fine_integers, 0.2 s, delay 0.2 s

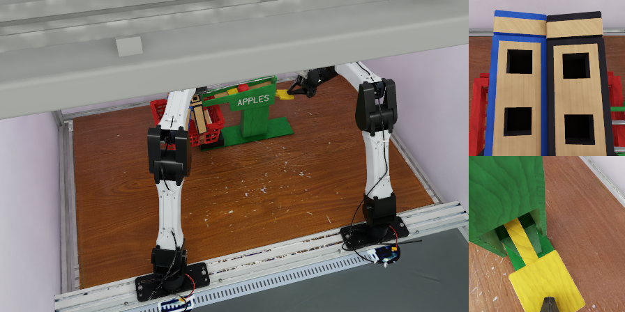R 503 -207 174, 35 61 -71, 87 -50 0, 0. L 499 155 265, 66 0 -75, 1 -100 1, 69. Camera -598 311 1164, 65 -19 -74, -27 -96 1
50346,-20746,17446,-22474,-12928,-9293,0,49907,15498,26463,29304,218,11067,6906

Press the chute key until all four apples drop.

50423,-21081,18473,-22692,-12898,-9055,0,49913,15514,26460,29299,222,11060,5874
